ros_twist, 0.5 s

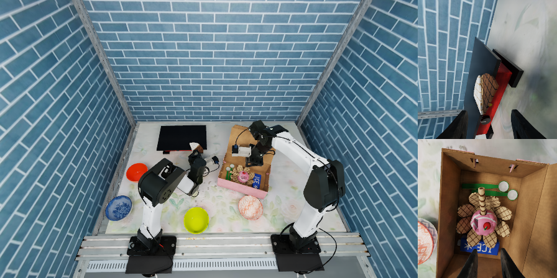R 324 -128 153, 4 28 -96, 99 -15 0, 27. L 425 124 82, 96 2 -27, -26 -27 -93, 51. Camera -135 77 889, 64 -2 -77, -1 -100 1

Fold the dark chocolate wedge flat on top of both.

right_twist: {linear: {x: 0.000, y: 0.000, z: 0.000}, angular: {x: 0.00, y: 0.00, z: 0.00}}
right_gripper: {position: 0.027}
left_twist: {linear: {x: 0.027, y: 0.001, z: -0.008}, angular: {x: 0.01, y: 0.00, z: 0.02}}
left_gripper: {position: 0.051}
